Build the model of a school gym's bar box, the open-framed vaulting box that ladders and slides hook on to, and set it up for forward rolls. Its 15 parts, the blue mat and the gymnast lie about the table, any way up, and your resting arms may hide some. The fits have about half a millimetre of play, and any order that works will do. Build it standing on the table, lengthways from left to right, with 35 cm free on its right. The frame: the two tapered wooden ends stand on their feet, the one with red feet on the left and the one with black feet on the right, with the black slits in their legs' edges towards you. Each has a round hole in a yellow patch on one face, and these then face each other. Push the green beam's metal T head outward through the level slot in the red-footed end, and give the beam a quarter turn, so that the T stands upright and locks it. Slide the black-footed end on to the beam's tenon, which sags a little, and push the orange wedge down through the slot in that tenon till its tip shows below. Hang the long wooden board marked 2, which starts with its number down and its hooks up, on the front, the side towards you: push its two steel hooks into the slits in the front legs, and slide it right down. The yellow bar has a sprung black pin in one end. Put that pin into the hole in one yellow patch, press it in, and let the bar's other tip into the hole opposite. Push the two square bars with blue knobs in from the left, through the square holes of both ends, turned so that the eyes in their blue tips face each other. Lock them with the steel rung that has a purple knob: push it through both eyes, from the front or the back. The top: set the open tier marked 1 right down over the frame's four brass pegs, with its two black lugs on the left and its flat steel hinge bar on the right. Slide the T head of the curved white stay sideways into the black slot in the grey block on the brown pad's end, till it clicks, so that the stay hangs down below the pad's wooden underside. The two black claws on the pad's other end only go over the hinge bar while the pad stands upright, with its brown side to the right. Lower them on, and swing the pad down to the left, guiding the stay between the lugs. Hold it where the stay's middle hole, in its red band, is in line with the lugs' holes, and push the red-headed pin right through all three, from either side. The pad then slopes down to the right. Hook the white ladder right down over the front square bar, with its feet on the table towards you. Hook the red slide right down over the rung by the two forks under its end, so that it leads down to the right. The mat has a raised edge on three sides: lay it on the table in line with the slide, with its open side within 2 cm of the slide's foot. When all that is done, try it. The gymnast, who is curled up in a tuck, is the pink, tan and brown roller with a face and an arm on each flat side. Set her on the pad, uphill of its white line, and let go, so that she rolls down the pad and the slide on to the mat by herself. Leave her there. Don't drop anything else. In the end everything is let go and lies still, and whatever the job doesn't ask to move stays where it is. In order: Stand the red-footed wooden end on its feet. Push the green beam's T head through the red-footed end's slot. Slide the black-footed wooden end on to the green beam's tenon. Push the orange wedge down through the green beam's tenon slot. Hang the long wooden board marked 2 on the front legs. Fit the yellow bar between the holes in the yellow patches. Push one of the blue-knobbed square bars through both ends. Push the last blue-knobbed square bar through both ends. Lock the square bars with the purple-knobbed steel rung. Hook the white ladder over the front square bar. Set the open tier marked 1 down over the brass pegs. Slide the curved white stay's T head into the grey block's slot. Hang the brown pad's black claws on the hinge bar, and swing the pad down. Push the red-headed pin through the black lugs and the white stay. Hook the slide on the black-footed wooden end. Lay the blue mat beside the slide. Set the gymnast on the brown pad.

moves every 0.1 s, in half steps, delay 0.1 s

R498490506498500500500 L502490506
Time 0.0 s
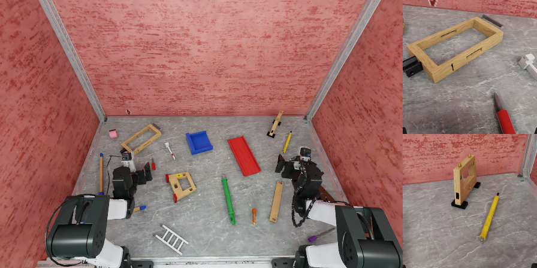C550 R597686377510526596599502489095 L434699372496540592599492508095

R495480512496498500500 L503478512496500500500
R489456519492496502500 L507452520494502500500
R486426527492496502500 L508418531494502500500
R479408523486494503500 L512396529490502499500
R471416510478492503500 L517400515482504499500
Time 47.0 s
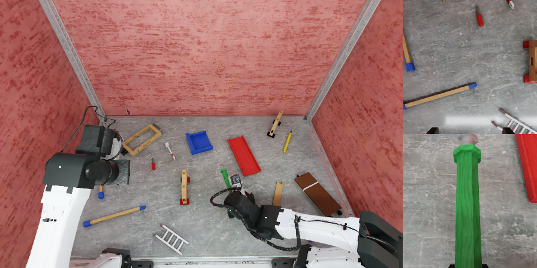C550 R533695339481564574595492531018 L441646332499589545600499503047

R514476505516454461490
R501480512518454463490 L511508515498500498500
R493482518518452465490 L521518525496500498500
R485482521520454471490 L538532542494500496500
R479480525519456477490 L547540553494498496500
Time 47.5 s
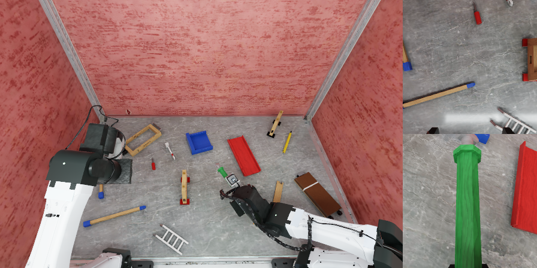C550 R536692342477563574579467552018 L443648334500590543600499502047

R475478523519460483490 L547544555494496496500
R473482525519462487490 L547552553494494498500
R471486526517464487490 L549556549494492500500
R468486528519466489490 L554558547494492500500
R471484522516472495490 L538546538496492502500
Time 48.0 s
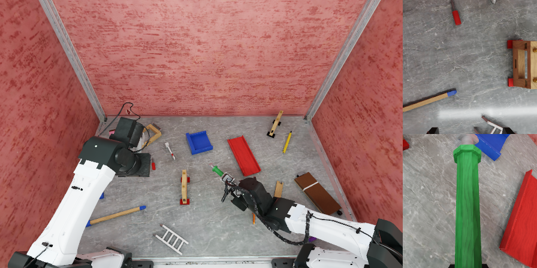C550 R535691347470562572560453565018 L455656342504593536600496499047

R469478524518472497490 L538548534496490502500
R468478528518472497490 L543552528496492502500
R466482534520470495490 L555564527494492504500
R468480528518474499490 L539556522496492504500
R466474528520472501490 L539556520498492504500
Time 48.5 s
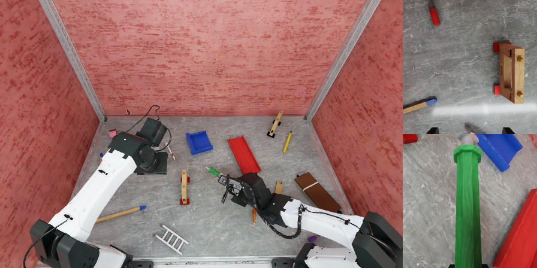C550 R533694350465562570546446570019 L464664347504595532600496500047

R464472530522470501490 L541556516498492504500
R464478536522468499490 L553566515496492506500
R466478528520472501490 L541558510496494506500
R464478528522470503490 L540562506496492506500
R460480528524466503490 L538560502498492506500
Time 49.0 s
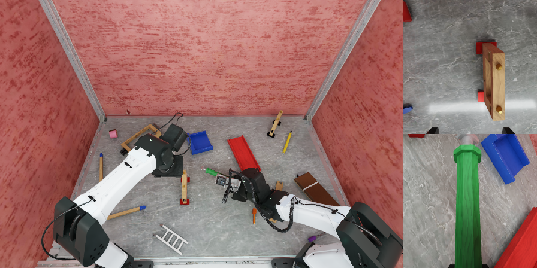C550 R532697355460561568531440573019 L476674350504596528600497499047

R462486528524464503490 L542564500498492508500
R461500520524456503490 L540566496496494508500
R459506514524450505490 L530558496498492508500
R464498506522458507490 L512542499500492506500
R466502490518462509490 L500528500500492506500
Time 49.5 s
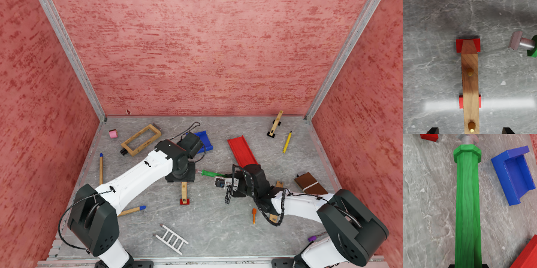C550 R528702360447558562513433573019 L486684349502597525600498500047

R469498478515466511490 L490518499500494506500
R473504476511468511490 L488516499500494508500
R479508479510472509490 L486516497500496508500
R481502483510478509490 L486516497500496508500
R483498481507482510490 L488516497500496508500
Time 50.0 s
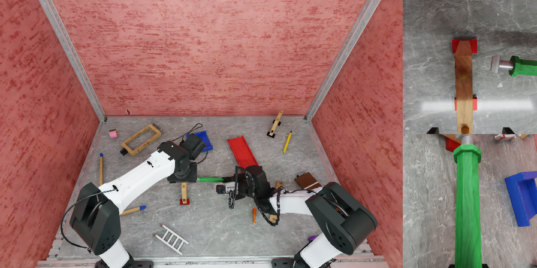C550 R525705358437555555502430572019 L487685350502597525600497502047

R485498479505484510490 L486516497500496508500
R487500479503484510490 L486516497500496508500
R487502479504484508490 L486516495500498508500
R489500481504486508490 L486516495500498508500
R491496483504490508490 L486516495498498508500
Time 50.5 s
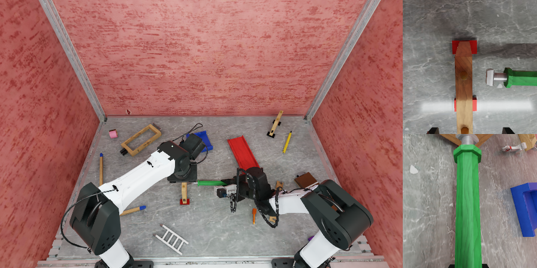C550 R524707356432553551498429571019 L487685350502597526600497502047

R491494487502492508490 L486516495498498508500
R493492490502494506490 L486516495498498508500
R493494490502496506490 L486516495498498508500
R494494492502496506490 L486516495498498508500
R494494492502496506490 L486516495498498508500
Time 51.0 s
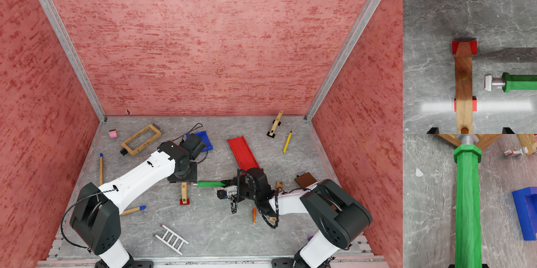C550 R524707355431552550497429570019 L487685350502597526600497502047

R494494492502496506490 L490512495500498506500
R495494490502496506490 L494506498
R495496490502496506490
R495496490502496506490
R495496490502496506490
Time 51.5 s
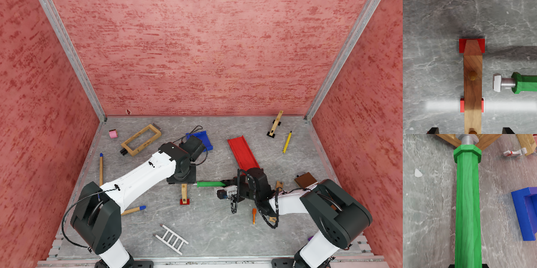C550 R524707355431552550497429570019 L486687349499597525600501503047

R495496490500496506490
R495496490500496504490
R495496490500496504490
R495496490500496504490
R495498490500496504490
R495496490500496504490
R495496490500496504490
R495496490500496504490
R495498490500496504490
R495498490500496504490
R494496494
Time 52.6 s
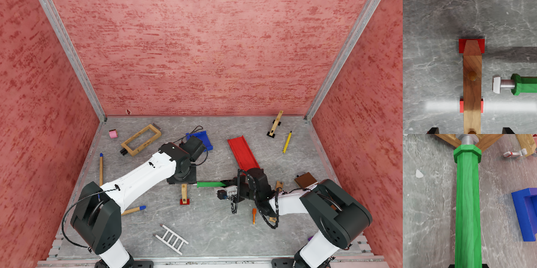C550 R524707355430552549497429570019 L486687349499597525600501503047

R494494496
R496494496
R494494496
R494498496 L500504502
R492504496 L500510504
R492506496 L500512506
R490512495 L500514508
R492512496 L501514512
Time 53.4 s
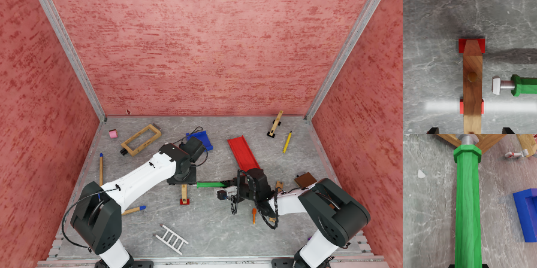C550 R524708355430552549497429570019 L486689349499597525600500503047

R492508496 L501516510
R490508495 L501520510
R488508495 L499524510
R488508495 L500526508
R488510493 L497526510
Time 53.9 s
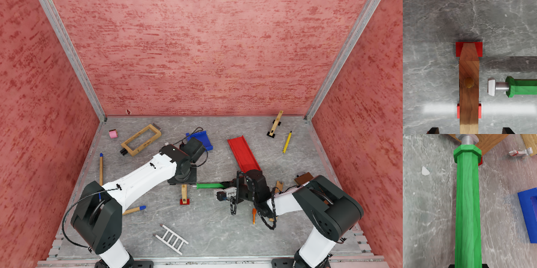C550 R523710355430552549497429570019 L486690350500596527600499503047

R488508495 L497528510
R488508495 L497526510
R490510495 L495528512
R490510497 L495528512
R492510498 L495526512
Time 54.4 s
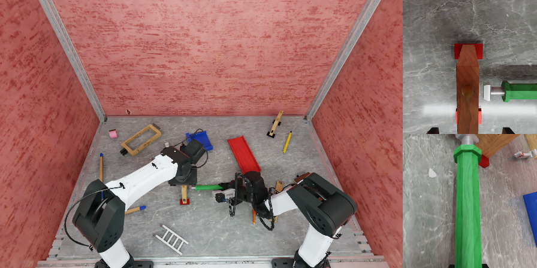C550 R522713354429551548496429570019 L487693351500596527600499503047

R494506498 L497526510
R494500498 L497528510
R494496498 L497526510
R496498498 L495522510
R496500498 L496516508
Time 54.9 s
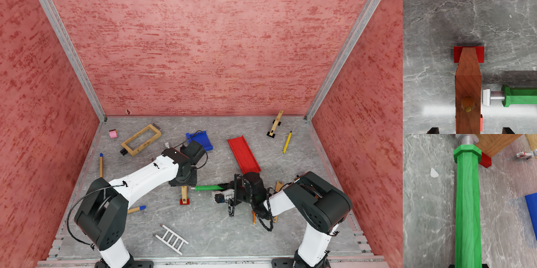C550 R521714354429551548496429570019 L486696352499596527600500503047

R496500498 L496514506
R496500498 L496514504
R496500498 L496514504
R496500498 L496512504
R498500498 L496512504
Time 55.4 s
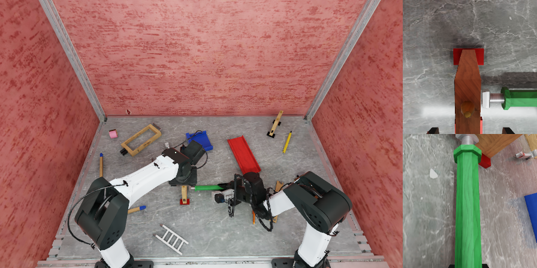C550 R521714354429551549497429570019 L486696352500596527600499503047

L496510504
L498508502
L498508502
L498508502
L498508502
L498508502
L498508502
L500506502
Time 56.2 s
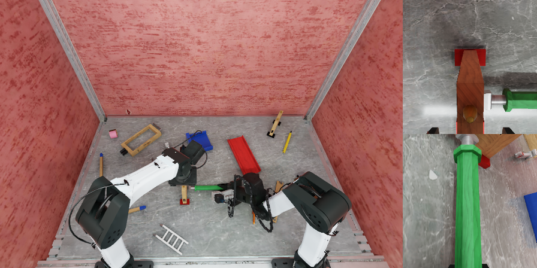C550 R521714354429550549498429570019 L486697353499596526600500503047

L500504500
hold
hold
hold
L502500500500498498460
L502500500500498498460
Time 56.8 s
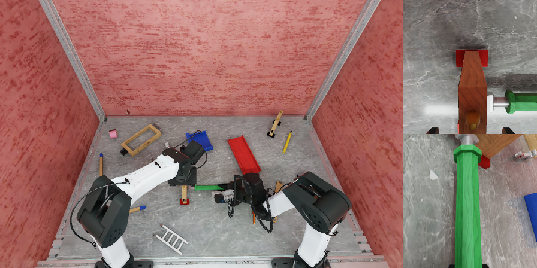C550 R521714354429550549498429570019 L486698353498597526600501503037

L502500498500498500474
L502500498500500500485
L502500498500500500485
L502500498500500500485
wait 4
R504498500
R510496503502500500490
R504498502
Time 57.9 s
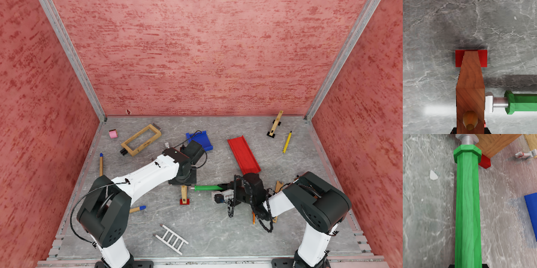C550 R521714354429551549498429570019 L486698353499597526600501503016

R496496504
R488492503
R486494503
R484494503
R484494507
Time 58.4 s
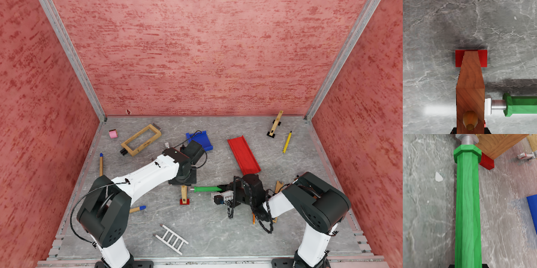C550 R521714353429551549497429570019 L486698353499597526600501503016

R489492511
R491490514
R491486516
R491486514
R491486514
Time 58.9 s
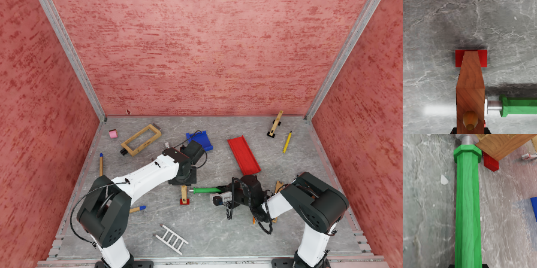C550 R520715352429552548497429571019 L486698353499597526600501503016

R491488514
R491486514
R491486514
R491486514
R491486514
R491486514
R493490510
R498496504
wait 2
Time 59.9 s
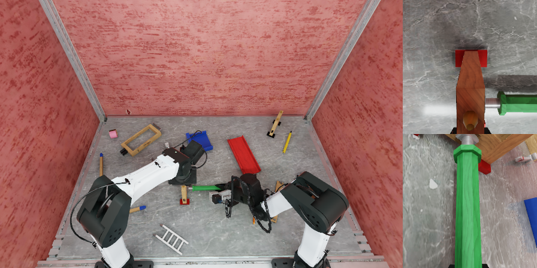C550 R519714354429550549498428569019 L486698353499597526600500504016

R496500502
R494500502500498500490
R492500502
R490500501
R486500497
R484500497
R482500499
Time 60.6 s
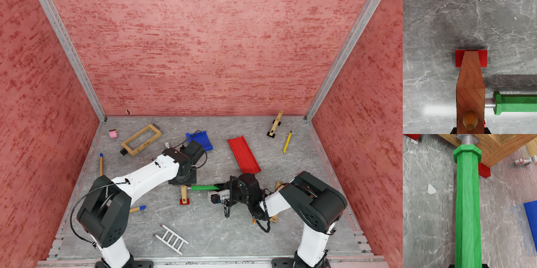C550 R517714354429550549497428569019 L486698353499597526600500504016

R482500499
R480500499
R482500499
R482500499
R482500499
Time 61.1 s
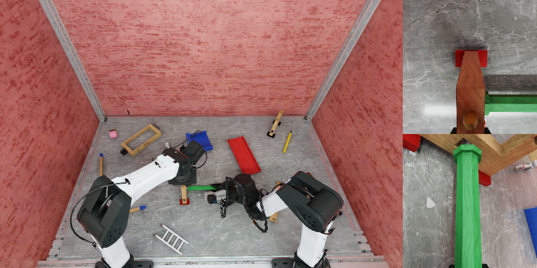C550 R514714354429550549497427569019 L486698353499597526600501504016

R486500499
R492500500
R496500500
R496500500
R496500500
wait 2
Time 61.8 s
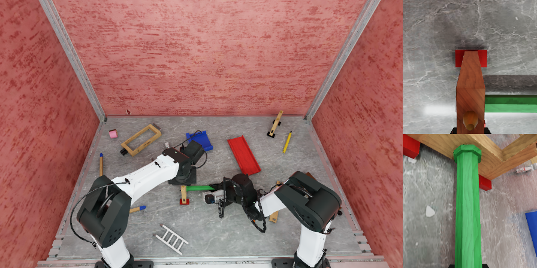C550 R512714354429550549497428569019 L485698353498597526600501504016

hold
hold
hold
hold
R498500500486500499490
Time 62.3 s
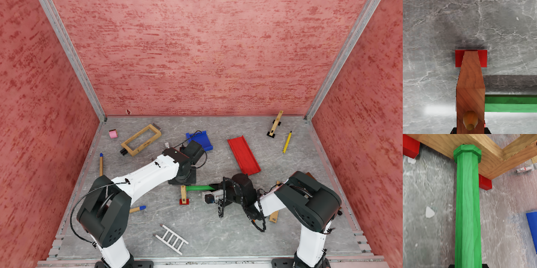C550 R512714354429550549497428569019 L485698353498597526600501504016

R500502502474500501490
R502502500462500500490
R508502498456500500490 L508500498
R510502497454500497490 L510500497
R512502495452500497490 L510500497
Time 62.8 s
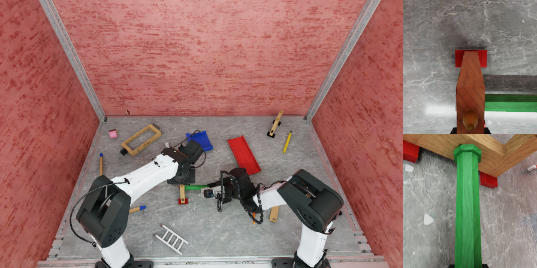C550 R510714355428557540497440580019 L484698353497596526600502505016

R512502493452500497490 L510500497
R513502491452502497490 L512500497
R513502489452502497490 L512500497
R513502489450502497490 L512500497
R511504487448500499490 L512500497
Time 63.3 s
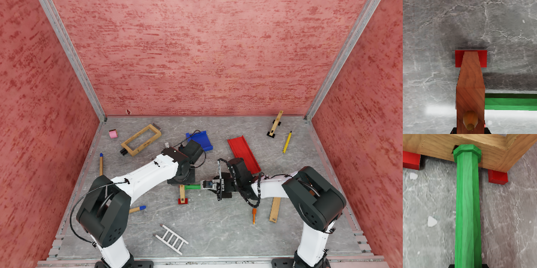C550 R510714355430567524496463593019 L484698353496596526600502505016

R509506484448498501490 L512500497
R511506483446500501490 L512500497
R509504480446500501490 L510500497
R509504480446500501490 L508500498
R509504480446500501490 L508500498
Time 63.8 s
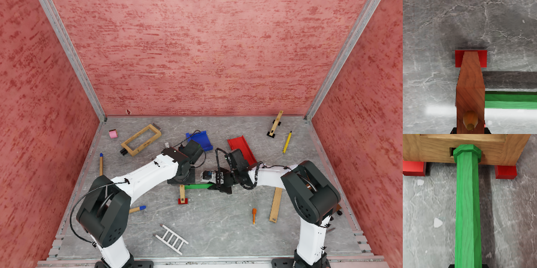C550 R510714355431572505496489599019 L484698353496596526600502505016

R509504478446500501490 L508500498
R511504479444500501490 L508500498
R511502479444500501490 L508500498
R511502479444500501490 L508500498
R511502477444500501490 L508500498
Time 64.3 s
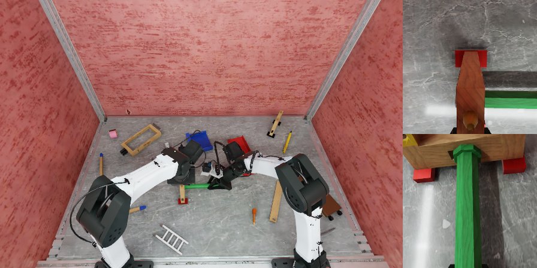C550 R510714354431571485496517598019 L484698353496596526600502505016

R511502479446502501490 L508500498
R513500479446502501490 L508500498
R513500479446502501490 L508500498
R513500479444502501490 L508500498
R511498477442502501490 L508500498
